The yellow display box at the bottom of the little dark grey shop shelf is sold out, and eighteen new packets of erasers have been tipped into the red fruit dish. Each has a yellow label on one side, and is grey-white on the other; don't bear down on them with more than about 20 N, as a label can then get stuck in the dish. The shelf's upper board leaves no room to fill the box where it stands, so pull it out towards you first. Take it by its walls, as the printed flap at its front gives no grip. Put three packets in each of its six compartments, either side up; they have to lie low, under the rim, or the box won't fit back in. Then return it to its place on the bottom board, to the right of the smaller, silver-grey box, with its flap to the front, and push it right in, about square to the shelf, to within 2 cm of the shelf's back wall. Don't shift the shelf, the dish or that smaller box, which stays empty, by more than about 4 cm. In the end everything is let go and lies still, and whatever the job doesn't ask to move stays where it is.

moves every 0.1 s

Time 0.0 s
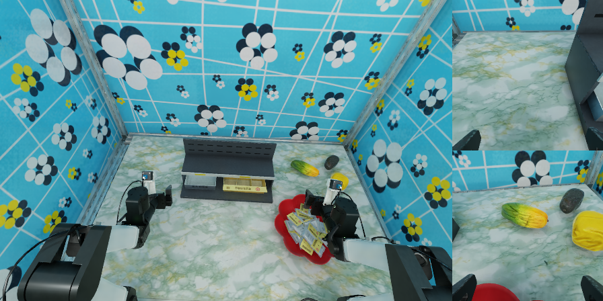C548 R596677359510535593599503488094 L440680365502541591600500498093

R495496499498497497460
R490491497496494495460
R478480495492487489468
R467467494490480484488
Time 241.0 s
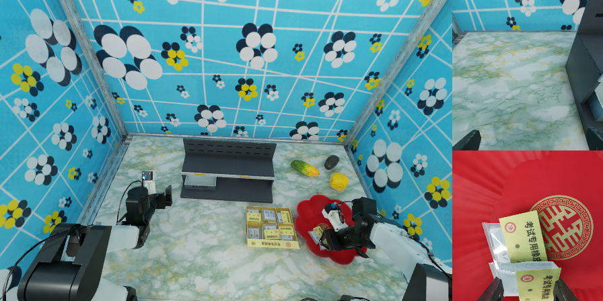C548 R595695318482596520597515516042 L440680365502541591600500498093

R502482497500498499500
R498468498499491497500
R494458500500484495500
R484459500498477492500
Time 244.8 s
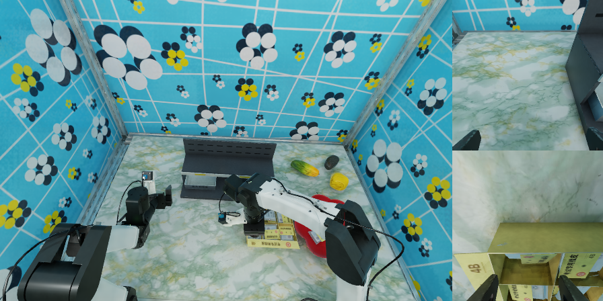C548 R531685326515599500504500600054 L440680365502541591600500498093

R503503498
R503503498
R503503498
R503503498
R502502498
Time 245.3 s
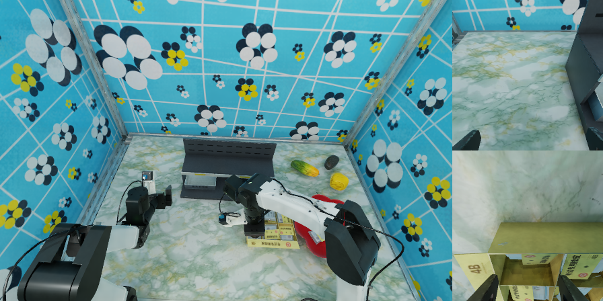C548 R532685325515599499504500600054 L440680365502541591600500498093

hold
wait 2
R501491500
R502482500
R511476500501506501500
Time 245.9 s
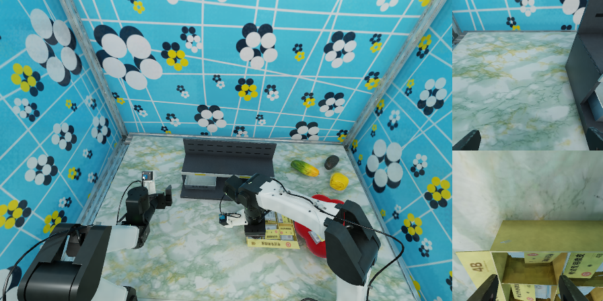C548 R532685325516599498504501600054 L440680365502541591600500498093

R519472502502511502500
R537474502504522503500
R554477502506531504500
R570484500507540504500
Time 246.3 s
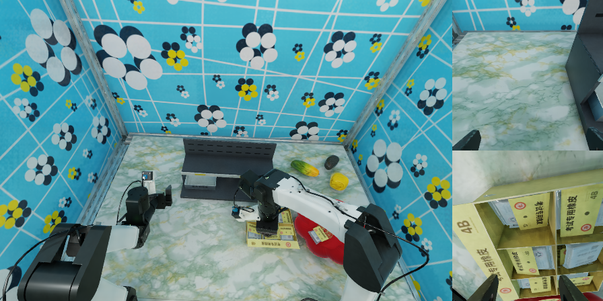C548 R545680325516599497524499597054 L440680365502541591600500498093

R574488503509546505500
R574492506510548506509
R573495508511549506509
R565498508511545506505
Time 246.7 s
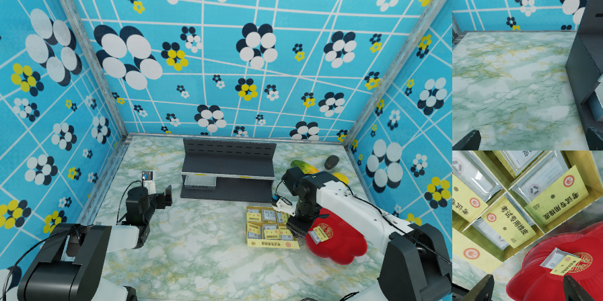C548 R572680324513599496568494573062 L440680365502541591600500498093

R558500508511541505500
R544502509510533505500
R535503509510527505500
R521505509509519504500
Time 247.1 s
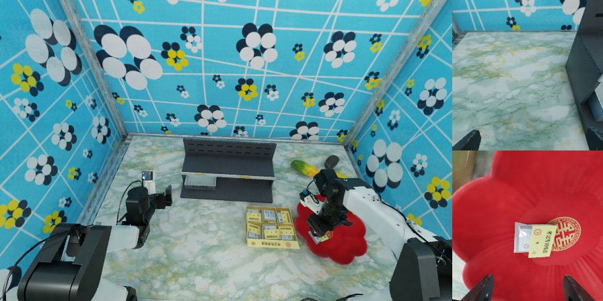C548 R589683323511599497589492545062 L440680365502541591600500498093

R511506509508513504500
R503501509507507503500
R499498509506504503500
R498495508505503503500
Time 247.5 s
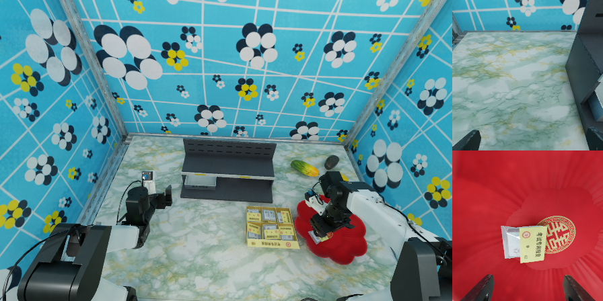C548 R592685324510599499591491540062 L440680365502541591600500498093

R498495506505503503500
R498495505504503503500
R498495505504503503500
R498495504503503502500
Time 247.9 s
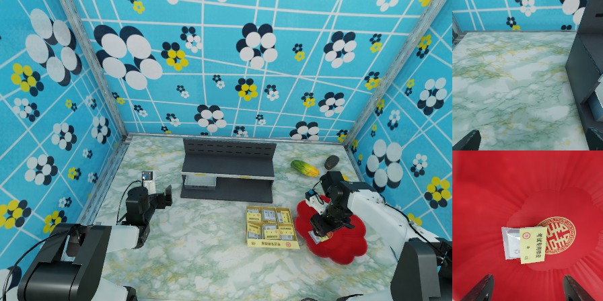C548 R592684324509600500592492538062 L440680365502541591600500498093

R499495503503502501500
R499497503
R499498502
hold
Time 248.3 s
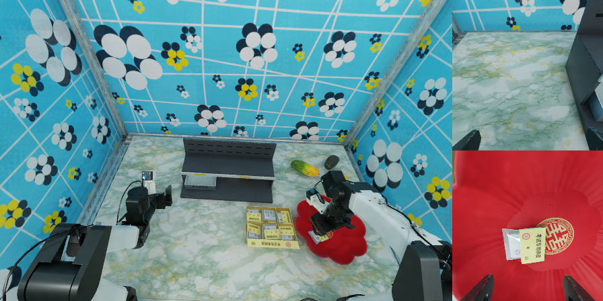C548 R591684325508600502593492537062 L440680365502541591600500498093

hold
hold
R497494501500498500495
R495489501500497500495
R485488501500492500494
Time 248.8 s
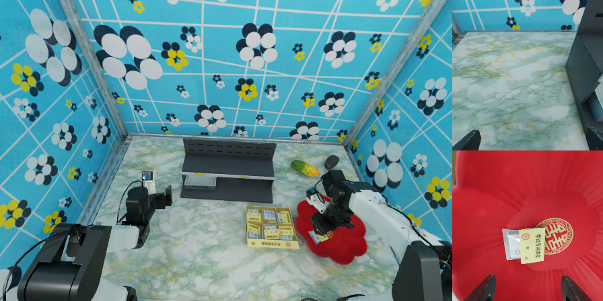C548 R591683325508600503593492537057 L440680365502541591600500498093

R475489501500486501494
R467493499499482501494
R465495498498481501494
R465496498498480501494
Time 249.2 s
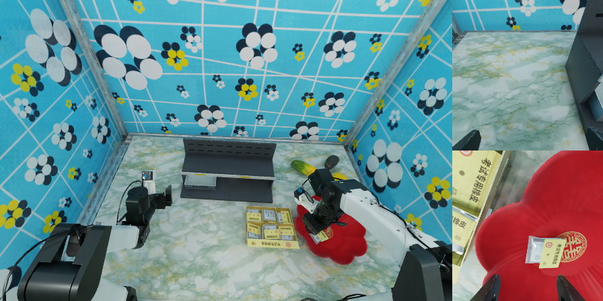C548 R581681326506600504585492551049 L440680365502541591600500498093

R465497499497480500494
R466499498497479500494
R466501498496479500494
R466501498496479500494
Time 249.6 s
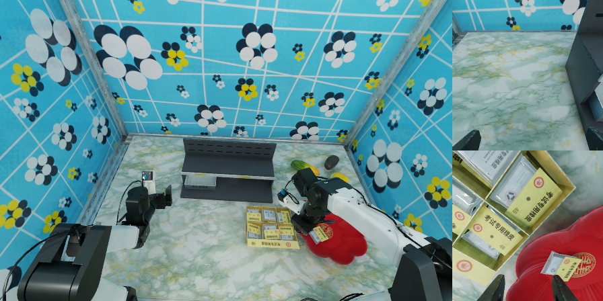C548 R570680326504600505573493568041 L440680365502541591600500498093

R466501499496479500494
R465501499496479500494
R465502497496478499494
R465502497496478499494
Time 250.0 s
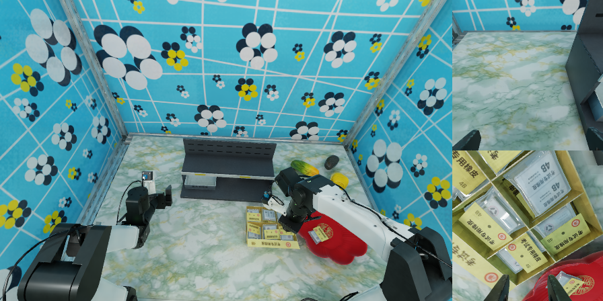C548 R558680326503600505558495581033 L440680365502541591600500498093

R465502497496478499494
R466502497496478499494
R466502497496478499494
R466502496496478499494
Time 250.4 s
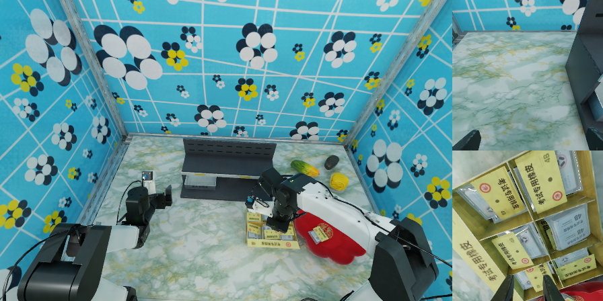C548 R547679326501600504540496591025 L440680365502541591600500498093

R466502496496478499494
R466502496496478499494
R466503495495478499494
R467504495495478499494
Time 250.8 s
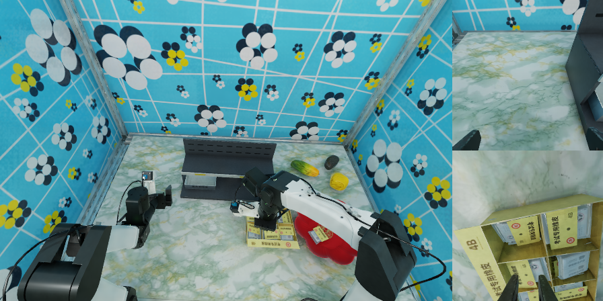C548 R535679327500600503521497598016 L440680365502541591600500498093

R469504494495479498494
R477509494496483498495
R484513494496487498495
R493517495497492498495
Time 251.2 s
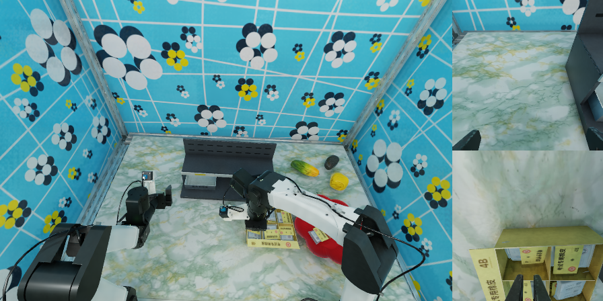C548 R528680326500600501507499600007 L440680365502541591600500498093

R496518497497494498495
R497516497498496499500
R499515496497496498500
R500513495497496497500
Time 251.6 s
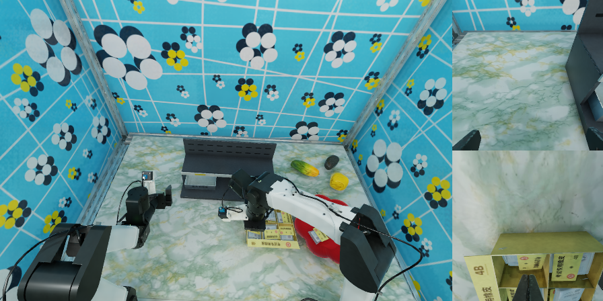C548 R527682327499600502506498600000 L440680365502541591600500498093

R500512494497497497500
R501516494497497497500
R501520494497497497500
R503522495497497498500
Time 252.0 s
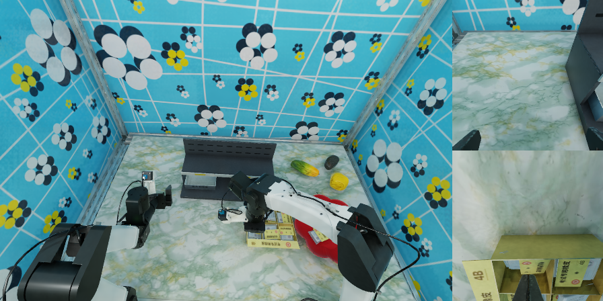C548 R528684326500600501505499600000 L440680365502541591600500498093

R503520497498498498500
R503518498498498499500
R503517499
R504518499
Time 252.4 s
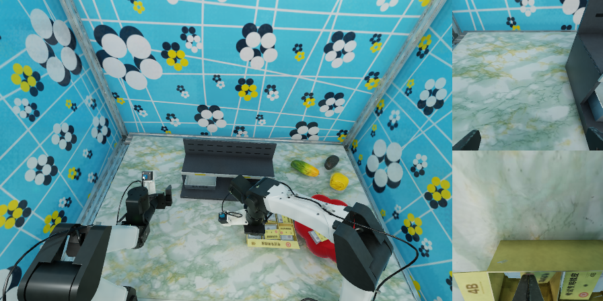C548 R528688326500600501504499600000 L440680365502541591600500498093

R504518498
R503514498
R503511499
R503509499
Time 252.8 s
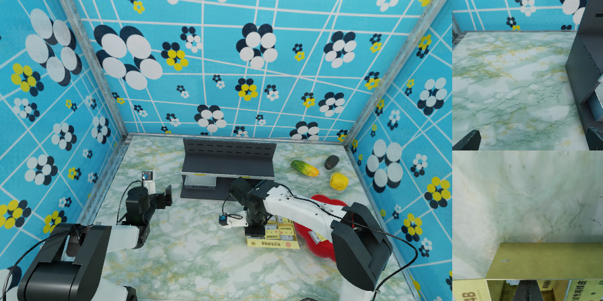C548 R529690325500600501503499600000 L440680365502541591600500498093

R503509498
R503509498
R503509498
R503501498
R502492498
R501483499
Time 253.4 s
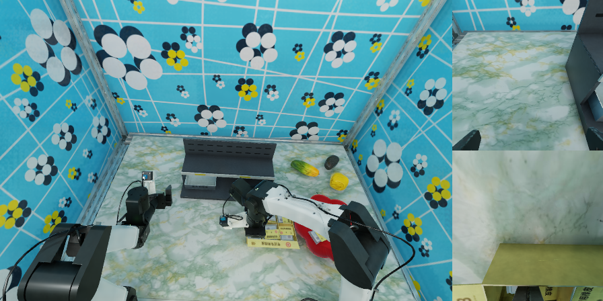C548 R529691325501600499503501600000 L440680365502541591600500498093

R499476500
R498478502
R499481501
R500484500
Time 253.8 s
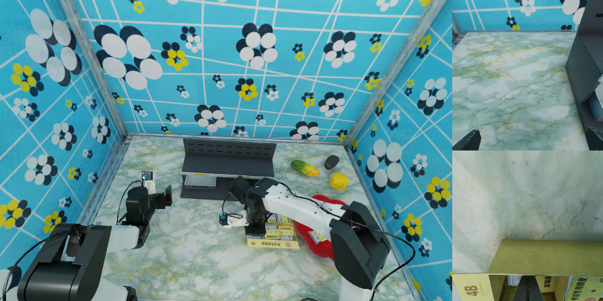C548 R529689325501600498502502600000 L440680365502541591600500498093

R500486501
R499485501
R498485502
R498487502
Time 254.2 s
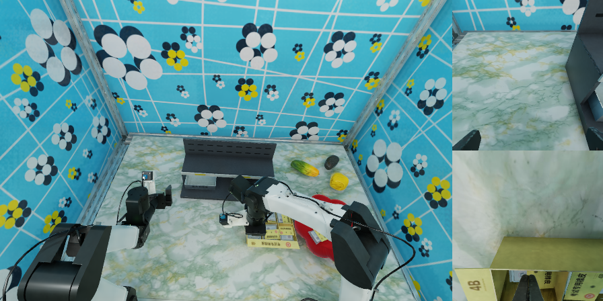C548 R529688325502600498502502600000 L440680365502541591600500498093

R499490501
R500493500
R500495500
R499498501
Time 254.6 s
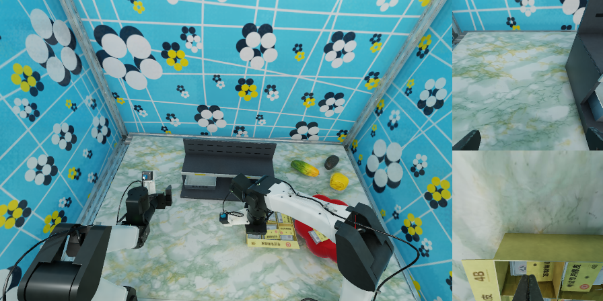C548 R529686325501600499502501600000 L440680365502541591600500498093

hold
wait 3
R500491501
R501482501
R511478500501506500500
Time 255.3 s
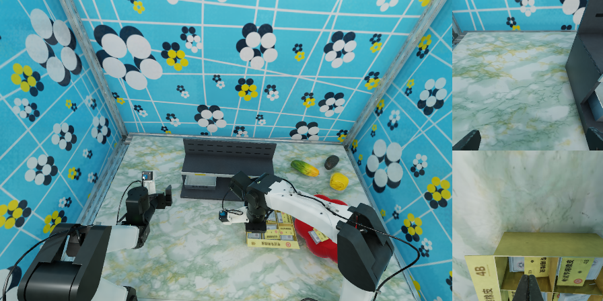C548 R528683326500600500502500600000 L440680365502541591600500498093

R523478499501511499500
R545485498500522498500
R560494497500531497500
R577504495499540495500
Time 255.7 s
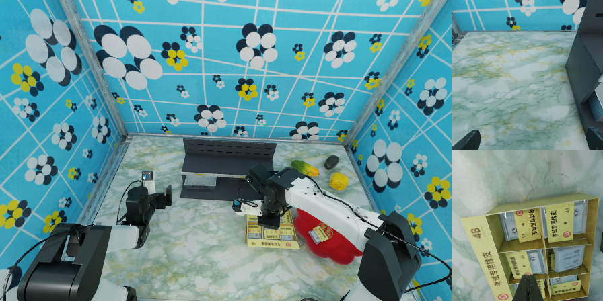C548 R541676327498600503524498597000 L440680365502541591600500498093

R584507496500546495500
R586509499501549495540
R585510501502549495540
R577512502503545495540
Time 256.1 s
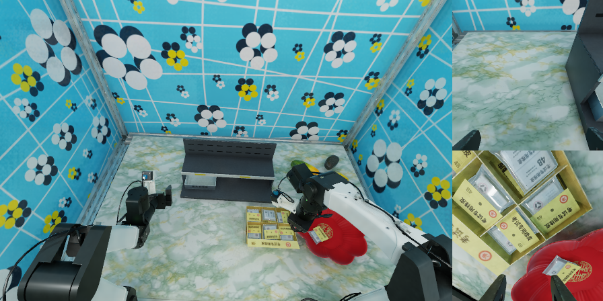C548 R569676325502600502568498574044 L440680365502541591600500498093

R570514502502542495523
R557516501502534496515
R547517502502528496500
R532519501501519497500
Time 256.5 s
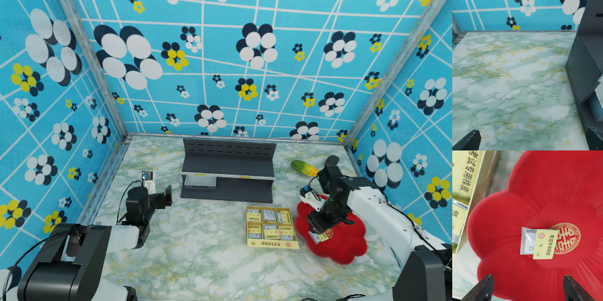C548 R587679325504600502589495545062 L440680365502541591600500498093

R521519501501512497500
R511516500501507497500
R507513499500504497500
R505510499500503497500
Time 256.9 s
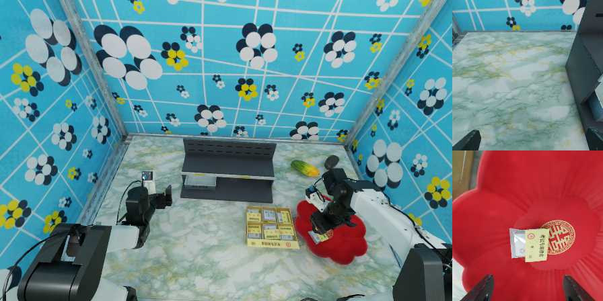C548 R590681326504600503592495539062 L440680365502541591600500498093

R505509499499502497500
R505509498499502497500
R505509497499502497500
R504508497498502498500
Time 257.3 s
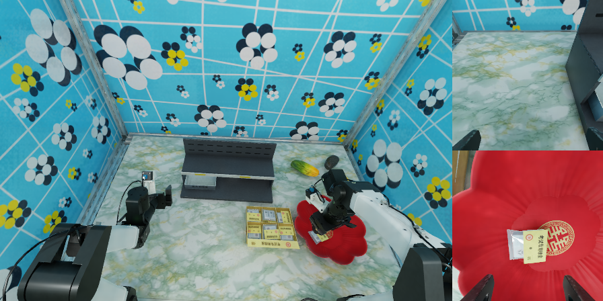C548 R590682325506600503592493538062 L440680365502541591600500498093

R503505499
R502503500
R501503500
R500502500
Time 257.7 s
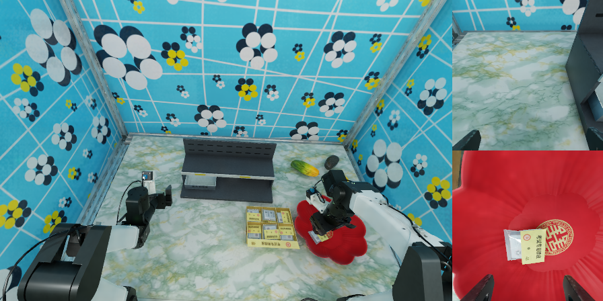C548 R591683325507600503592493537062 L440680365502541591600500498093

hold
hold
hold
hold
R502506500499500503500
